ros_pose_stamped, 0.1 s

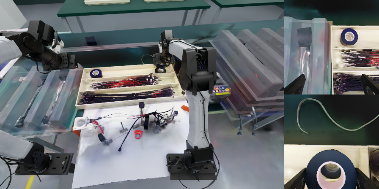R 577 -232 97, 53 6 -85, 11 -99 0, 80. L 405 273 211, 52 5 -85, 10 -99 0, 94. Camera -72 -104 626, 59 0 -81, 0 -100 0
right_pose: {position: {x: 0.5765, y: -0.2325, z: 0.0967}, orientation: {x: -0.959, y: -0.053, z: -0.277, w: 0.014}}
right_gripper: {position: 0.0805}
left_pose: {position: {x: 0.4046, y: 0.2726, z: 0.2112}, orientation: {x: -0.962, y: -0.049, z: -0.270, w: 0.012}}
left_gripper: {position: 0.0940}

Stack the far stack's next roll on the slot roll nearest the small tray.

right_pose: {position: {x: 0.5758, y: -0.2324, z: 0.0782}, orientation: {x: -0.959, y: -0.055, z: -0.278, w: 0.016}}
right_gripper: {position: 0.0687}
left_pose: {position: {x: 0.4045, y: 0.2726, z: 0.2112}, orientation: {x: -0.962, y: -0.049, z: -0.269, w: 0.013}}
left_gripper: {position: 0.0946}
